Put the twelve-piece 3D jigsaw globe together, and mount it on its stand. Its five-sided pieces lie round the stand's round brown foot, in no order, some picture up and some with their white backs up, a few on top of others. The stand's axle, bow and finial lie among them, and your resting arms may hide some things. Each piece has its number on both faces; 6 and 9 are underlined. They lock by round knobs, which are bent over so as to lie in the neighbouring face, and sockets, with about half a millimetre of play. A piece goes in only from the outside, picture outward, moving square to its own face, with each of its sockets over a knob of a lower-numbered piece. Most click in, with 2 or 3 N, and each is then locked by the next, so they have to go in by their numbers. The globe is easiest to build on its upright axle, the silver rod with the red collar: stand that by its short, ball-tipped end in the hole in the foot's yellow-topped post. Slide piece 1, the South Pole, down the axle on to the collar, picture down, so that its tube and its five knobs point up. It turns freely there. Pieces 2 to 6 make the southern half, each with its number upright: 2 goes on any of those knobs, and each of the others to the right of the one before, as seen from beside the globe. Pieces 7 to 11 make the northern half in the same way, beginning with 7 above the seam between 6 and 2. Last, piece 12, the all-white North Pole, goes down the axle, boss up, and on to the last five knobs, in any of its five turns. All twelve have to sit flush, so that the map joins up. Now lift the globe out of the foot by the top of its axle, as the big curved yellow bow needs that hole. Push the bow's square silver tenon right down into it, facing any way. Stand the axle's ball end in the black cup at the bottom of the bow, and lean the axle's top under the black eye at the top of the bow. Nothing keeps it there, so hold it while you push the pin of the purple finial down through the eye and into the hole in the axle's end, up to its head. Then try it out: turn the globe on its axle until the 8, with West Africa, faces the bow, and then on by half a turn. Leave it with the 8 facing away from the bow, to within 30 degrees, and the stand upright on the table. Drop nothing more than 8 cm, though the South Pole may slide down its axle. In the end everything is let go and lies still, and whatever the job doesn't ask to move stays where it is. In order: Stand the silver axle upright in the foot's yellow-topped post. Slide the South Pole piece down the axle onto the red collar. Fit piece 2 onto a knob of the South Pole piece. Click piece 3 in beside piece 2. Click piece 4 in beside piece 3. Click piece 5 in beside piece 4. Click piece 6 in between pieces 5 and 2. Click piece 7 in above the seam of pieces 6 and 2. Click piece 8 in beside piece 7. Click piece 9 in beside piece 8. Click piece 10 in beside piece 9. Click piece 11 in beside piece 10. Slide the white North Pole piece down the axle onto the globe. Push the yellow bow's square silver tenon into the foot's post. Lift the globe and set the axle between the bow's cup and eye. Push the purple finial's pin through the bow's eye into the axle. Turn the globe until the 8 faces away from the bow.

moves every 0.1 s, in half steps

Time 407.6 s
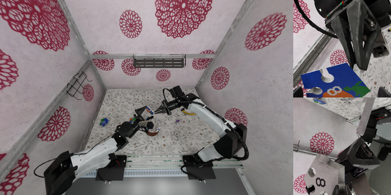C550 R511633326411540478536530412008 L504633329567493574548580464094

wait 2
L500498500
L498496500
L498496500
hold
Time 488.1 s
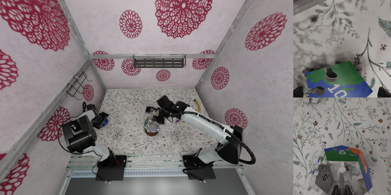C550 R509654325447584512521500598010 L399698342500597524541478589085

R519538484489502484492 L498498500500500502460
R519538484489502484492 L500498500500500500460
R519538484489502484492 L500498500500500500460
R519538484489502484492 L500498500500500500460
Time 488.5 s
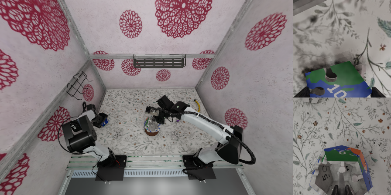C550 R509654325447584512521500598010 L399698342500597525541477589076

R519538484489502484492
R519538484489502484492
R519538484489502484492
R519538484489502484492
R519538484489502484492
R519538484489502484492
R519538484489502484492
R519538484489502484492
R519538484489502484492 L500476500
R519538484489502484492 L500452500
R519538484489502484492 L507434493497502505490
R519538484489502484492 L514424487496504511490
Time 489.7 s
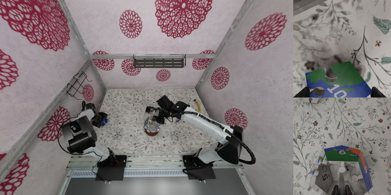C550 R509654325447584512521500598010 L400695341501597523541478589076

R519538484489502484492 L530428464489508518490
R519538484489502484492 L538440442480510524490
R519538484489502484492 L535452436478510524490
R519538484489502484492 L530458423475508527490
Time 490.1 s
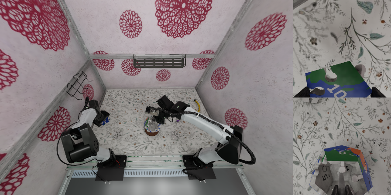C550 R509654325447584512521500598010 L407683337493598519551487585076

R519538484489502484492 L526464410473508529490
R519538484489502484492 L520472413473506528490
R519538484489502484492 L521464408474508533490
R519538484489502484492 L523458404475512539490
